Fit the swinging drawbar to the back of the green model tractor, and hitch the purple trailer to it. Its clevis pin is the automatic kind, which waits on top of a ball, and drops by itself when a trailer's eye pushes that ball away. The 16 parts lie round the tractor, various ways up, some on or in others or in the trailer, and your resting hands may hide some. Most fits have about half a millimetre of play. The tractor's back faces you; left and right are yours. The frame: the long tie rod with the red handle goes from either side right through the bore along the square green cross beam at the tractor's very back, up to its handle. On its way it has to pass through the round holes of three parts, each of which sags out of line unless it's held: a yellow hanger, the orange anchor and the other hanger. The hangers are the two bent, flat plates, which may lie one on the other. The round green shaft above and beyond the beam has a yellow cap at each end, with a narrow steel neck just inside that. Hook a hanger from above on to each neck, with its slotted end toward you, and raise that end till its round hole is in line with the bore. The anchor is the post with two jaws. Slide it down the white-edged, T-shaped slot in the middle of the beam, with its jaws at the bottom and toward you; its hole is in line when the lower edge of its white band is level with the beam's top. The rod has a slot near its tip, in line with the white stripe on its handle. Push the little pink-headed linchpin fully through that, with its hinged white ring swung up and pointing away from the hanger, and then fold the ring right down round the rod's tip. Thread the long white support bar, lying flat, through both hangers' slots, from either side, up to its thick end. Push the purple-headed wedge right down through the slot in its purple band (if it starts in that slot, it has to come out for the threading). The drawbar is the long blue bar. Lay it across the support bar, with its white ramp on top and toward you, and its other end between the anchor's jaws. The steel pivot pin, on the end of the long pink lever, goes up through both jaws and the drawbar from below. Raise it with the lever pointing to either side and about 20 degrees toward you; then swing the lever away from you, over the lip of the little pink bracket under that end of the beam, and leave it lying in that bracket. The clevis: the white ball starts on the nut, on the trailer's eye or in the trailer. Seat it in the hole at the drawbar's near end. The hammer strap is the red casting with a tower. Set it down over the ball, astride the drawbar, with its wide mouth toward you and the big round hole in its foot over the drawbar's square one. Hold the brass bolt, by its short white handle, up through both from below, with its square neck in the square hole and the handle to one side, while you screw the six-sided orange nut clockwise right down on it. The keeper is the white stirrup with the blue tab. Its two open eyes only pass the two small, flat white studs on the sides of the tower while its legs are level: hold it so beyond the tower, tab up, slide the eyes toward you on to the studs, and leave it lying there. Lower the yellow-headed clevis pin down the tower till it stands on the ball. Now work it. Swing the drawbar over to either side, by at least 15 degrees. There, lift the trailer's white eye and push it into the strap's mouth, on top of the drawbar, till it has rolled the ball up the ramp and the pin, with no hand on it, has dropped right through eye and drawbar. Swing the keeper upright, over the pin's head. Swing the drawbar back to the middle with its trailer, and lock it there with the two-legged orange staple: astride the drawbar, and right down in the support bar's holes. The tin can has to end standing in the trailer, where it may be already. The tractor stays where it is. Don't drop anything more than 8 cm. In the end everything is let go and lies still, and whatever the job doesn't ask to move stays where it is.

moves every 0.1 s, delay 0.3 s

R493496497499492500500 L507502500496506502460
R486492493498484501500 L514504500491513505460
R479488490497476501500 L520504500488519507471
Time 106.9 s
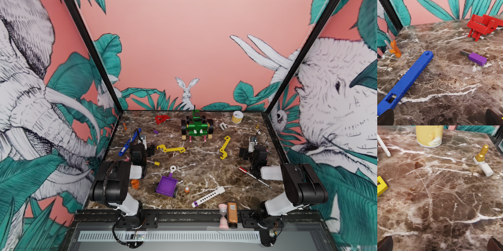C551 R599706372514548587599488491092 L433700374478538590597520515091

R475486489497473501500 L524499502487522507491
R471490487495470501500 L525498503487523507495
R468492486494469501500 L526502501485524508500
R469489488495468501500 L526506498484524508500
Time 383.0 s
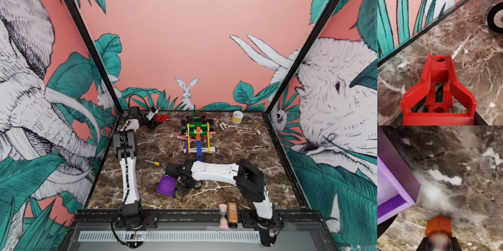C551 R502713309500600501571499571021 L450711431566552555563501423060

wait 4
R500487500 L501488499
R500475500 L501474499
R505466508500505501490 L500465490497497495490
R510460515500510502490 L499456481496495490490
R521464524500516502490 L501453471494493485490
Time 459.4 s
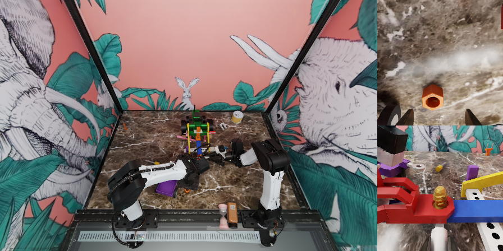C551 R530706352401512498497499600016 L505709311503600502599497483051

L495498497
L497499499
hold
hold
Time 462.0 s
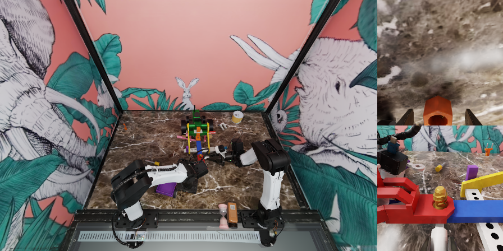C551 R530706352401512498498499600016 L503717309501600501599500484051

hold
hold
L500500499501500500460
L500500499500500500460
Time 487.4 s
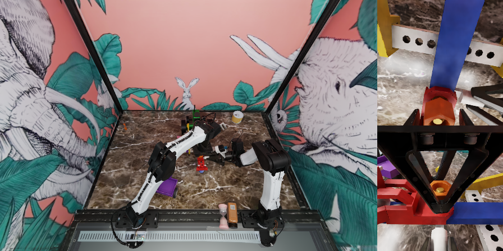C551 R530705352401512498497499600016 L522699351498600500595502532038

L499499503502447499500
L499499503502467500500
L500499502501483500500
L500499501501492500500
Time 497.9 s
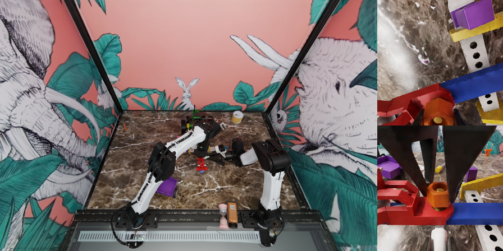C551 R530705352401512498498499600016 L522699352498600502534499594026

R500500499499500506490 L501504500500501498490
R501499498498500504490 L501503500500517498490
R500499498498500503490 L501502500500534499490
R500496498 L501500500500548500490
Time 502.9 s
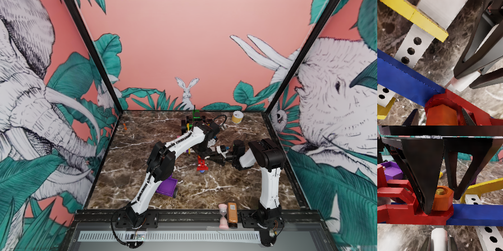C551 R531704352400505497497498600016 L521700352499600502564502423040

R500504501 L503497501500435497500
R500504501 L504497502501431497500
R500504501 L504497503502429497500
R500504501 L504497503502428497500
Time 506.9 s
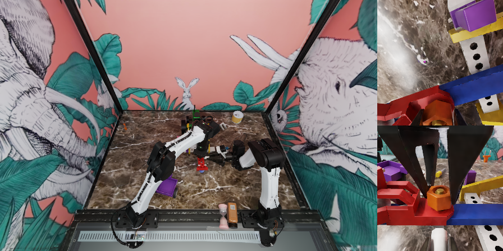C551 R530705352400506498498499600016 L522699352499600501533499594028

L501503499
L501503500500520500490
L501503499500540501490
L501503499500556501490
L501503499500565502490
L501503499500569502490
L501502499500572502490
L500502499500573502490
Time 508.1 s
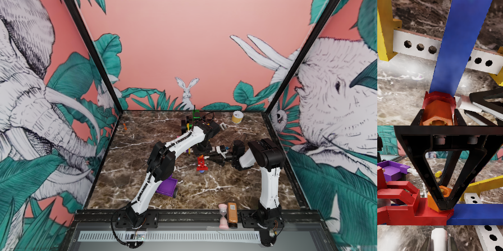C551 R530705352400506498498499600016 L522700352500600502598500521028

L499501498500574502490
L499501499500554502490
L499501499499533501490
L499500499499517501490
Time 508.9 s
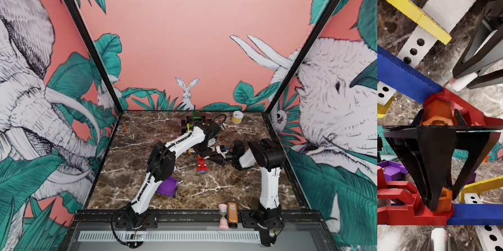C551 R530705352400506498498499600016 L522700353500600502567502426028

L498500499
L498500499
L498500499
hold
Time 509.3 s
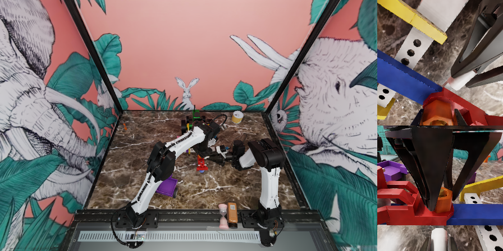C551 R530705352400506498498499600016 L522700353500600502564502423028

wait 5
L499501500500499500515
L499501500500499500515
L499501499500499500513
L502501501
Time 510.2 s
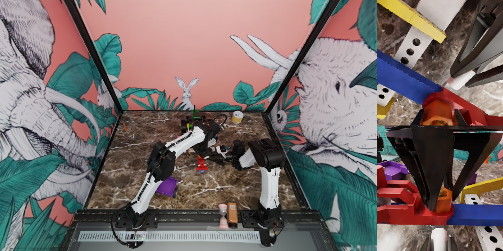C551 R530705352400505497497498600016 L522700352500600502564501423028

L503501501
L502501501
L502501501
L501500501
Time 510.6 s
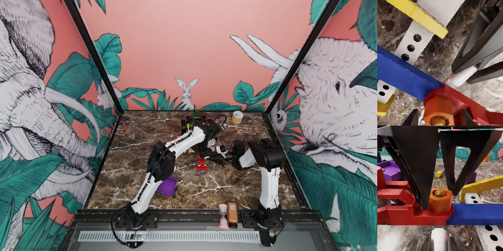C551 R530705352400506497497499600016 L521700352499600501564502423041

L501500501501477499500
L501499500500454498500
L501499500500435498500
L501499500500425497500
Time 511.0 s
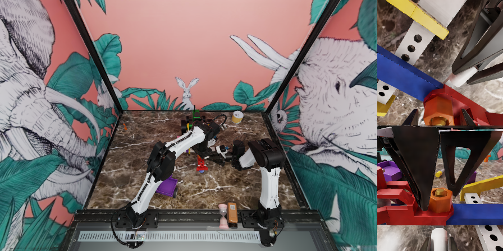C551 R530705352400506498498499600016 L521700352499600502566502425041

L501499500500420497500
L501499501500417498500
L501498501501439498500
L501498501501462499500
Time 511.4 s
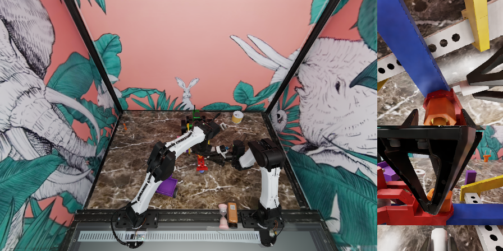C551 R530705352400506498498499600016 L521700352499600501596502473041

L501498501501481499500
L501498502501490499500
L501498502501495499500
L501498502
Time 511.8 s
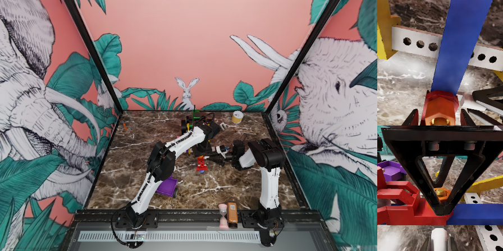C551 R530705352400506498498499600016 L521700351499600500596501529041

L501498502
L501498501
L501498501
L501498501
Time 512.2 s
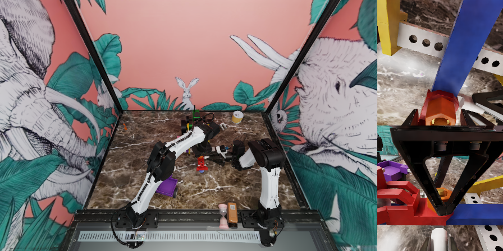C551 R530705352400506498498499600016 L521700351499600500594501535041

hold
hold
hold
L500500500500501500460
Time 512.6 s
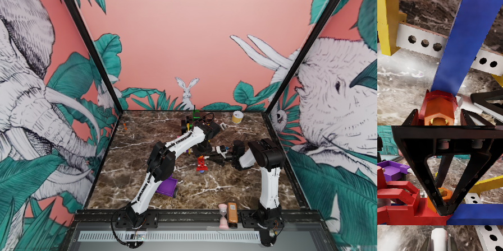C551 R530705352400506498498499600016 L522700352500600501594500535041

L500500500500501500460
L499500500500501501475
L499500500500501501475
L499500500500501501475
L499500500500520501490
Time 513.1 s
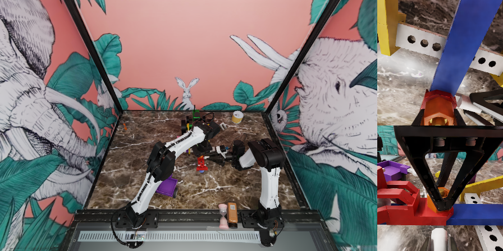C551 R530705352400506498498499600016 L522700352500600501594500535026

L499500500501540502490
L499500500501557502490
L499500500501566502490
L499500500501570502490
L499500500501573502490
L499500500501555502490
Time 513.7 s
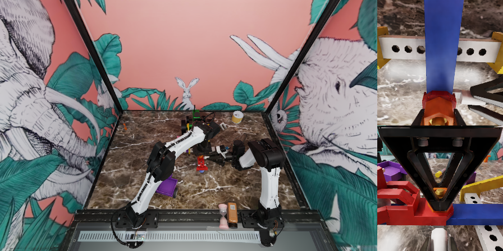C551 R530705352400506498498499600016 L522700352500600501600500502026

L499500500501539502490
L499500500501527501490
L499500500501522501490
L500500500501519501490
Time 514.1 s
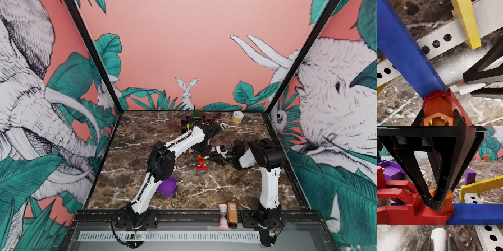C551 R530705352400506498498499600016 L521700352500600501589500454026

L500500500501518501490
L500500500501517501490
L500500500501515501490
L500500500501514501490
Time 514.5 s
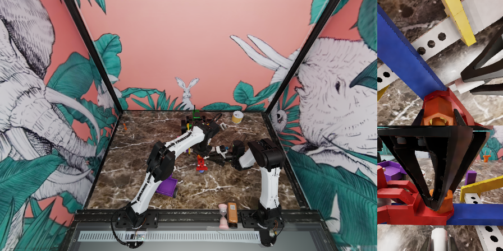C551 R530705352400506498498499600016 L521700352500600501586500448026

L500499500501512501490
L501499500501510501490
L501499500501508501490
L500499500501506500490
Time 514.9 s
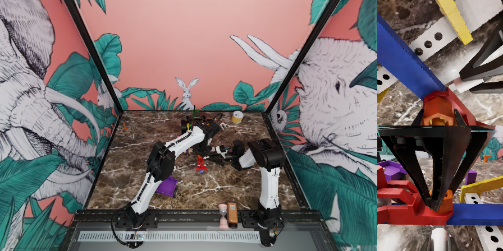C551 R530705352400506498498499600016 L521700352500600501583500444027

L500499500501505500490
hold
hold
hold
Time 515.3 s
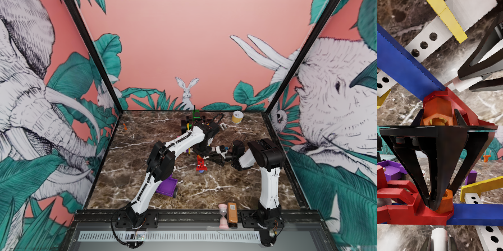C551 R530705352400506498498499600016 L521700352500600501579501438027

hold
R500500500499499500514 L501499500500499500514
R500500500499499500512 L500499500500499500513
R501500500499500500509 L502499500500497500511
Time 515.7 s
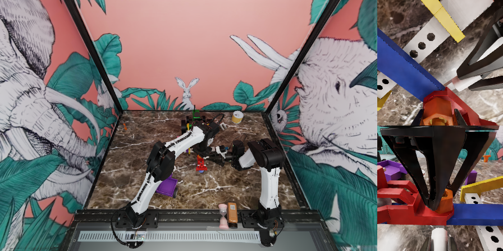C551 R530705352400506498498499600016 L521700352500600501577501436027

R501502503 L502500501498489498500
R501502503498503499500 L500503502498485498500
R501502503498503499500 L500504501497485498500
R510502503498503499500 L500492500497480498500
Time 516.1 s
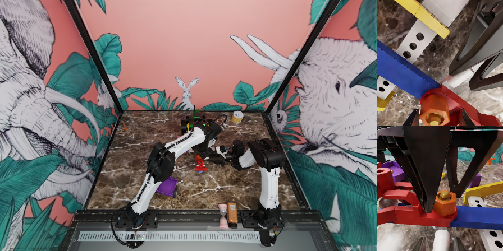C551 R530704351400505495495497600027 L521699352499600504568504427039

R520501503498503499500 L500480500497475498500
R532494503498504498529 L498471499496472498500
R537488498498504498529 L493474496494469499500
R526491494497501498516 L489492492492474502500
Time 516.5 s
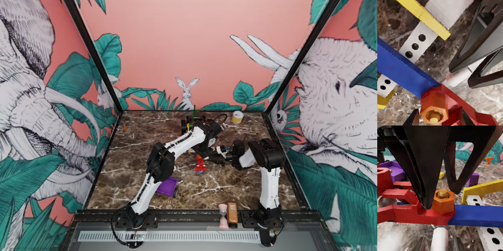C551 R531704352400505497496498600027 L522696352500600505571503430039

R522490498496504497500 L487504490489475502500
R521488501493506496500 L487508490488475500500
R523482504493509495500 L488506492489474498500
R527479515494513494500 L488502492489473497500
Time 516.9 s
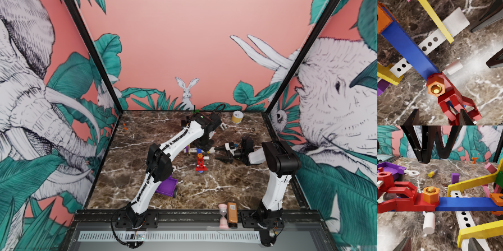C551 R542699356400507504504496600056 L523684353505600507582499443039

R527482522493515492500 L489495491490472495500
R522491521492514493500 L492491491492474494500
R521494526491515492500 L491489490492473494492
R522497529491517492500 L492490491491472494492
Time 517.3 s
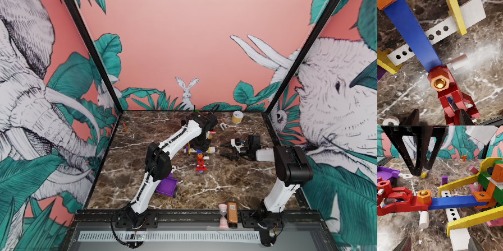C551 R550691358402511514514498599056 L520686352506600499590494458039

R519497528492515493500 L494494494492474495495
R519499533493516493500 L494494495491474494500
R518502537493517493500 L494494494490473494500
R516503535493516494500 L495494494491475495500
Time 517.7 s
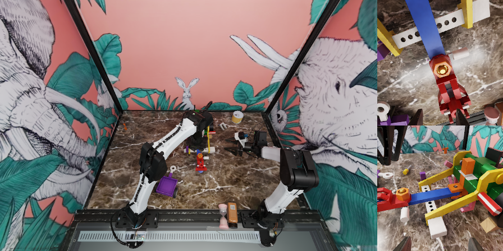C551 R557687366406519528529501596056 L517682349512599495596487475032

R516509539493517493500 L495493494491474495500
R515515543493517493500 L495493493490474494500
R514519544493517493500 L494494493490475495500
R512523545494517494500 L494493495490475495500
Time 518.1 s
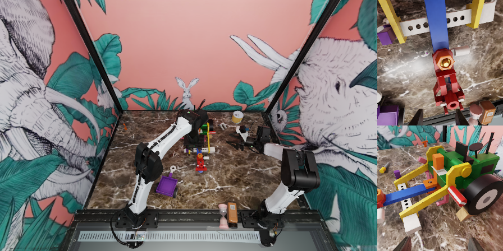C551 R562686376413527541543501590056 L514679348518598492598481492031

R511524546494517494500 L495493495490475495500
R510524548495517493500 L495493494489475494500
R506525549496515493500 L495493493488475494500
R504527548497515494500 L495493494488475494500
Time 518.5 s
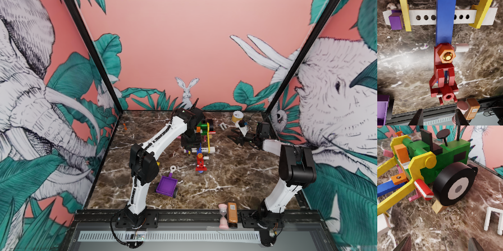C551 R567689388422535552557503582056 L512676347525596490597476509031

R503529547497515494500 L495493494488475495500
R501533544497514495500 L495493494487475495500
R499532542498512495500 L495493494487476495500
R498530539499511496500 L496494494487477495500
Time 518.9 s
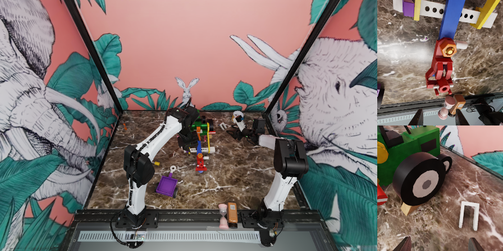C551 R570696401433542561568502573056 L510673346532594489592472526031

R497525532500509497500 L497496495488480496500
R497516521501506498500 L496495494486477495500
R497509513501503499500 L494493493484474494500
R496505509 L492491492483472493500
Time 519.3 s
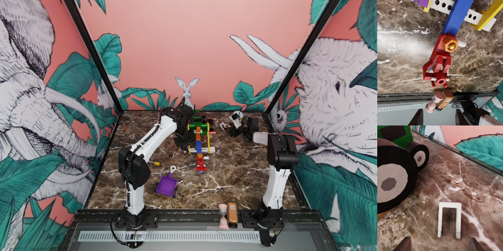C551 R571705412443548566576501565056 L508670344538592488586470542031

R495505508 L494489493483474493500
R495507506 L496491493484477494500
R495507505 L499496495486482496500
R495507504 L499499494486483497500
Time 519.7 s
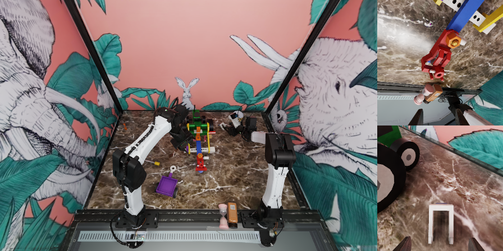C551 R571706415445549568578500563056 L505667343545588487576470558031

R496504503 L498498495486483497500
R498500502 L497497494486482496500
R500498502 L496495495486481496500
R501498501 L498497495487484496500
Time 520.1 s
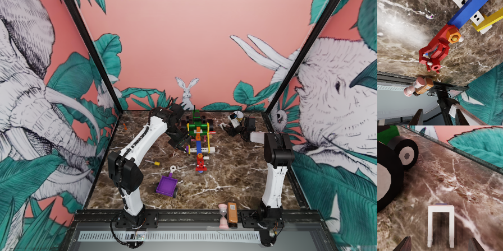C551 R570708416446549568578500562056 L504665342551585487567471568031

L500499497489488497500
L501502498490490498500
L501503498491491499500
L501504498491492500500
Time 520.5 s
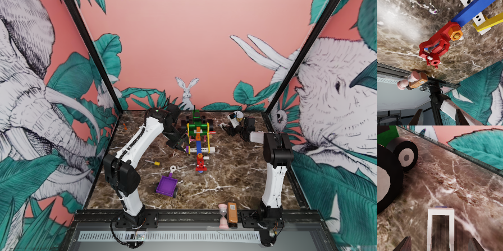C551 R570708417446548569578499562056 L503662341555583487559473576031

L501504498492492500500
L501503498493493500500
L500503499494494500500
L500501500496496500500
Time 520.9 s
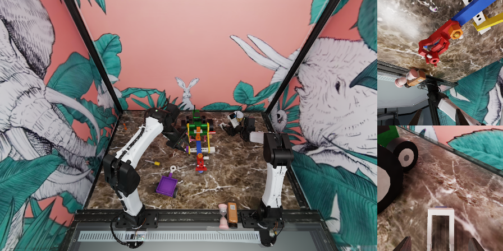C551 R570708417446548569578499562056 L503662341556582487557474578031

hold
hold
hold
hold
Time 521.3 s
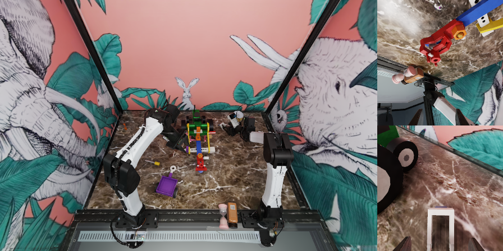C551 R570708417446548569578499562056 L503663341557581485552478582031

R497507503
R495511506500500501500
R493515508
R493513507501499502500
R492508507
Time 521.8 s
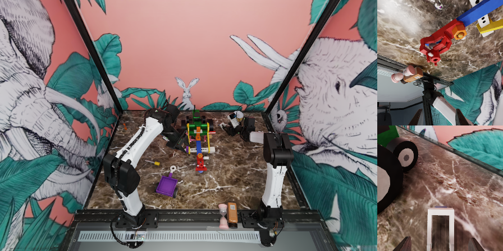C551 R570708417446548569578499562056 L503663341557581485552479583031

R492503508
R491501508
R490503507
R490505506
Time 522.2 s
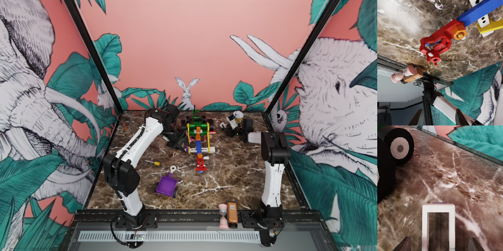C551 R569714418445549568578501562056 L503663341557581485552479583031

R491506506
R493504505
R494501503
R495499502
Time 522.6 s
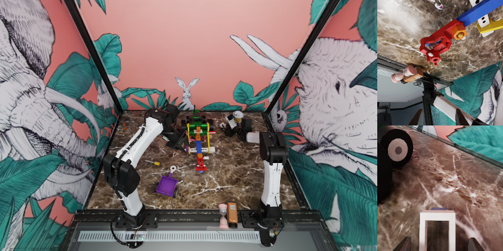C551 R568715420445547569578500563056 L503663341557581485552479583031

R495499502
R495499502
R495500502
R496500502
R498501501
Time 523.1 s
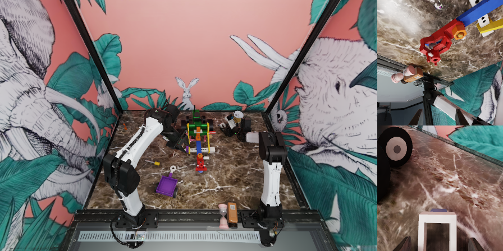C551 R567716421445547569578500563056 L503663341557581485552478583031

R500501501
hold
hold
R501500500500500500460
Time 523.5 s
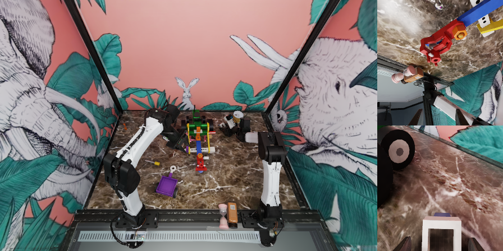C551 R566715421444546569578500563056 L503663341557581485552479583031

R501500500500500500460
R501500500500500500462
R501500500500500500468
R501500500500500500468
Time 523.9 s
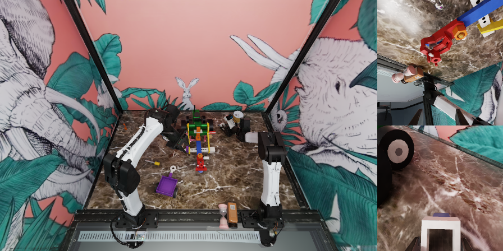C551 R566716421444546569578500563035 L503663340557581485552479583031

R501500500500500500468
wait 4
R500486500
R500473500
R502458488504496498490
R503443476508492496490
R499438464515487494490
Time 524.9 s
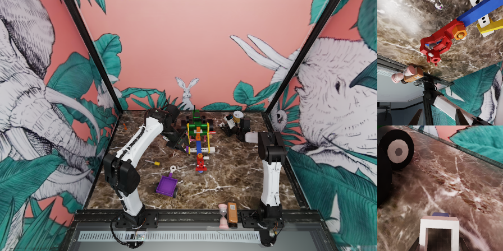C551 R566716421444547569578500563033 L503663341557581485552479583031

R494443457519483493490
R491457455520481492490
R487465455520480492490
R485465457522480492490
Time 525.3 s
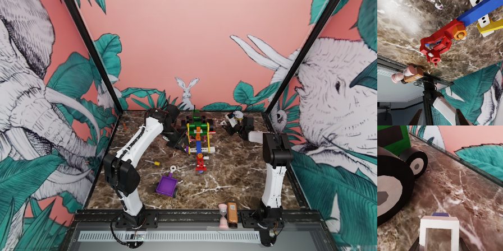C551 R566703415441544568573493568033 L503663341557581485552479583031

R483461458525479492490
R482460459526479492490
R481461459527479492490
R481464458527480493490
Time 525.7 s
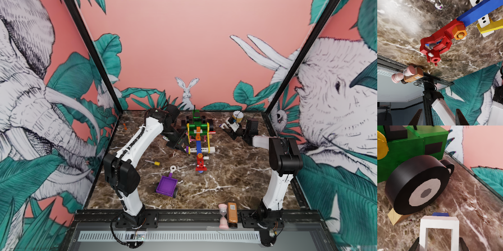C551 R562696402433538564560478577033 L503663341557581485552479583031

R479467457527480493490
R477469457527480493490
R475470457527480494490
R474471457527481494490
